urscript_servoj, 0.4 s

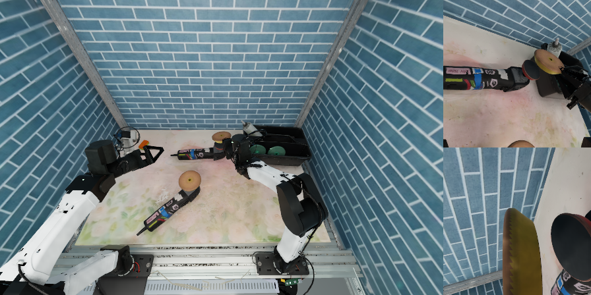R joints 25 103 66 18 1 90, 494 -85 191, 86 37 -34, -31 -14 -94, 17. L joints -2 64 55 -17 31 -30, 348 203 280, 75 -55 -38, -21 -74 64, 92. Camera -55 -56 798, 64 -2 -77, -1 -100 1
servoj([0.4341, 1.8045, 1.1518, 0.3095, 0.0223, 1.5747]) # right
rq_move(209) # right
servoj([-0.0370, 1.1116, 0.9599, -0.2983, 0.5387, -0.5246]) # left
rq_move(1) # left

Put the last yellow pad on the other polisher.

servoj([0.4384, 1.8809, 1.1515, 0.3945, 0.0257, 1.5724]) # right
rq_move(222) # right
rq_move(0) # left
